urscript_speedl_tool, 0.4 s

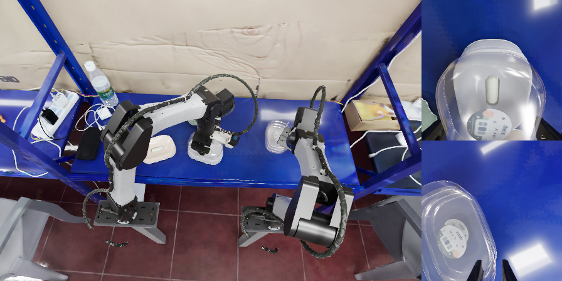R 313 777 421, 20 87 45, 87 6 -50, 22. L -3 774 413, 0 100 -1, -31 -1 -95, 88. Camera 848, 2 88 48, 100 -2 0

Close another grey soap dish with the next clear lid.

speedl(in_tool([-0.006, 0.000, 0.010, 0.00, 0.01, 0.00]), a=5) # right
rq_move(192) # right
speedl(in_tool([0.000, -0.001, 0.011, 0.00, 0.00, 0.00]), a=5) # left
rq_move(46) # left
